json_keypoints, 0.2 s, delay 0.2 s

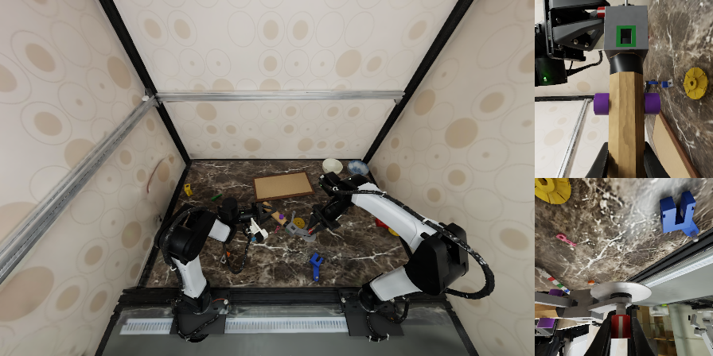R 207 -105 170, -27 51 -82, -88 -48 -1, 15. L 298 38 142, 17 -98 -4, -1 4 -100, 28. Camera -55 64 799, 63 -1 -77, -1 -100 0
{"right": {"points": [238.7, -166.7, 267.8, 222.2, -96.8, 170.0, 191.3, -113.7, 169.5]}, "left": {"points": [278.2, 156.4, 146.9, 298.3, 39.3, 117.7, 298.5, 37.1, 165.3]}}

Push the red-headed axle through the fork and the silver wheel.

{"right": {"points": [237.8, -165.8, 258.9, 215.0, -100.2, 160.5, 197.4, -109.7, 160.3]}, "left": {"points": [278.2, 156.4, 146.9, 298.6, 38.7, 131.6, 298.7, 37.8, 151.6]}}
